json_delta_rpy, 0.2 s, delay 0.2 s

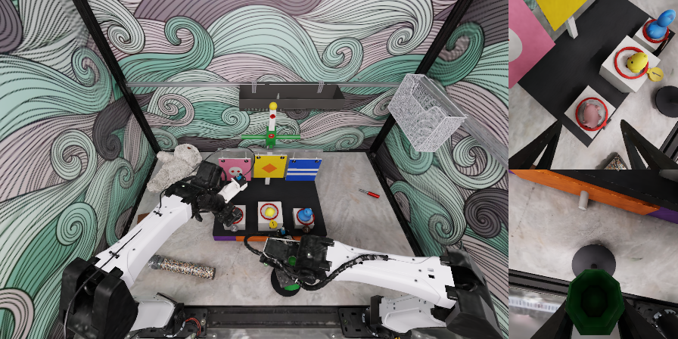R 116 -48 107, 16 3 -99, 25 -97 1, 51. L 307 133 166, 34 -41 -85, -76 -65 1, 80. Camera -55 59 792, 65 0 -76, 0 -100 0

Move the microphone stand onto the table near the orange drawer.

{"right": {"position": {"x": 0.3, "y": 0.4, "z": -4.4}, "rotation": {"roll": 0.1, "pitch": 0.0, "yaw": 0.0}, "grip": 0.09}, "left": {"grip": 0.83}}
